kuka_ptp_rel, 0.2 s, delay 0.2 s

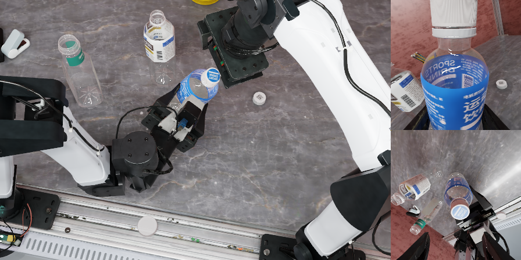R joints 41 91 106 -85 -8 96, 233 -70 273, 16 32 -93, -77 -55 -32, 60. L joints -73 109 30 79 -56 22, 240 -23 132, 95 -32 -1, -29 -87 -40, 57. Camera -171 -105 847, 44 8 -90, 18 -98 1

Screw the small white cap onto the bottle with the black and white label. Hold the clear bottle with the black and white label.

R: PTP_REL {A1 -3.01, A2 0.47, A3 -2.24, A4 4.56, A5 1.51, A6 -10.23}
R: GRIP(60.6)
L: PTP_REL {A1 -0.40, A2 -1.37, A3 2.97, A4 -3.81, A5 -1.48, A6 -8.32}
L: GRIP(44.2)
